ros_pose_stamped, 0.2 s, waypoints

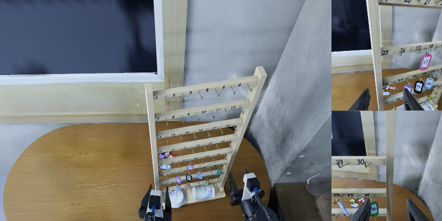R 267 -226 331, 98 20 0, 20 -98 1, 50. L 215 37 331, 99 -10 0, -10 -99 -1, 50. Camera -115 1 1210, 59 1 -81, 1 -100 -1
right_pose: {position: {x: 0.2668, y: -0.2264, z: 0.3313}, orientation: {x: -0.704, y: -0.072, z: -0.704, w: 0.067}}
right_gripper: {position: 0.0503}
left_pose: {position: {x: 0.2146, y: 0.0368, z: 0.3306}, orientation: {x: 0.706, y: -0.040, z: 0.706, w: 0.034}}
left_gripper: {position: 0.0500}

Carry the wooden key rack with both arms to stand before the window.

right_pose: {position: {x: 0.2875, y: -0.2255, z: 0.3328}, orientation: {x: -0.704, y: -0.067, z: -0.704, w: 0.061}}
right_gripper: {position: 0.0493}
left_pose: {position: {x: 0.2348, y: 0.0422, z: 0.3311}, orientation: {x: 0.707, y: -0.008, z: 0.707, w: 0.008}}
left_gripper: {position: 0.0491}
